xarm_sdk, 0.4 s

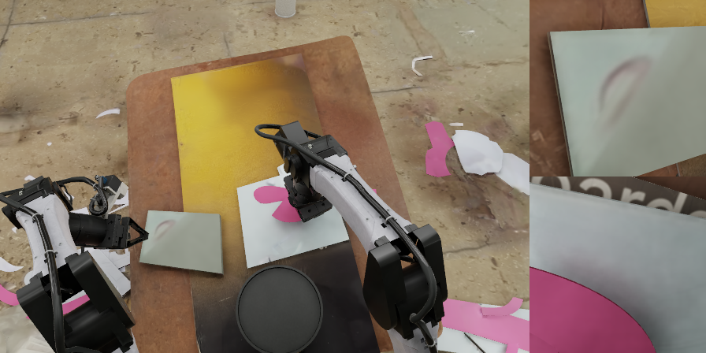R 457 -50 263, 19 -9 -98, -92 -36 -15, 46. L 415 327 257, 23 -57 -79, -28 -82 50, 53. Camera 21 76 1038, 56 -4 -83, -8 -100 0
right.set_servo_cartesian([457.5, -49.7, 262.8, -171.6, -8.5, -69.9])
right.set_gripper_position(430)
left.set_servo_cartesian([414.6, 327.0, 257.0, 147.6, -20.3, -6.4])
left.set_gripper_position(488)

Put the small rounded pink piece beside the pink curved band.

right.set_servo_cartesian([453.5, -51.5, 240.0, -173.1, -8.4, -69.1])
right.set_gripper_position(393)
left.set_servo_cartesian([414.6, 327.1, 256.9, 147.6, -20.3, -6.3])
left.set_gripper_position(492)
